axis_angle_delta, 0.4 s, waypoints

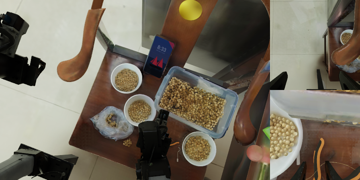R 246 -129 31, 51 1 -86, 2 -100 0, 34. L 276 260 307, 49 0 -87, 0 -100 0, 92. Camera 165 -81 871, 23 8 -97, 34 -94 0

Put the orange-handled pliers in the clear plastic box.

right position: -1.0 -0.4 -1.7; rotation: -0.07 0.94 0.32 3.1
